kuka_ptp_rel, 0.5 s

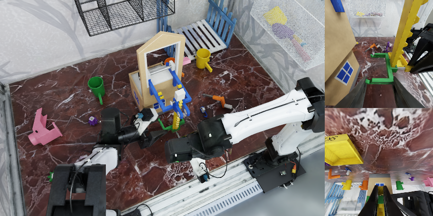R joints 78 95 71 -58 28 -107, 145 -6 116, 48 3 -88, -4 100 1, 12. L joints -23 86 29 26 60 28, 235 40 126, 4 -97 -26, -100 -3 -1, 53. Camera -105 181 857, 47 -21 -86, -40 -92 0

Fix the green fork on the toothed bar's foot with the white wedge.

R: PTP_REL {A1 -0.08, A2 0.27, A3 0.56, A4 -0.21, A5 -0.01, A6 -0.14}
R: GRIP(0.0)
L: PTP_REL {A1 0.00, A2 0.02, A3 0.03, A4 0.01, A5 0.06, A6 0.00}
L: GRIP(11.7)
